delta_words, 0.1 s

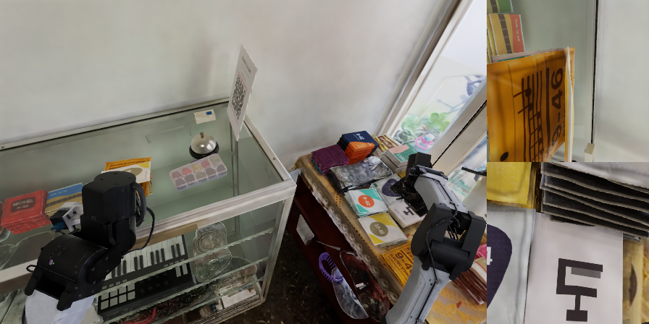R 625 762 517, 47 86 19, 39 -1 -92, 91. L -271 435 340, -37 36 86, -10 -93 34, 3. Camera 862, 0 73 69, 100 0 0

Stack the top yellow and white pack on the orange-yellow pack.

R right 8 down 10 near 5 tipnear 1 cw 2 tipleft 1 open 1 L left 3 down 1 ccw 1 close 3
